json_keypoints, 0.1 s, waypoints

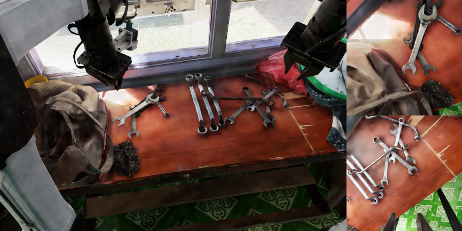R 352 -206 209, 27 5 -96, -52 -84 -19, 25. L 358 208 159, 19 8 -98, -39 -91 -15, 27. Camera -80 0 553, 65 9 -75, 9 -100 -5
{"right": {"points": [319.4, -212.2, 324.9, 363.1, -187.5, 213.7, 340.1, -224.9, 205.3]}, "left": {"points": [334.8, 198.9, 276.7, 349.1, 186.8, 155.8, 367.3, 229.8, 162.9]}}

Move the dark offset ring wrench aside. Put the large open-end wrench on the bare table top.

{"right": {"points": [355.2, -190.1, 294.7, 395.4, -169.8, 181.3, 364.3, -198.9, 173.4]}, "left": {"points": [378.2, 170.6, 224.0, 378.9, 164.7, 101.8, 404.4, 204.6, 109.4]}}
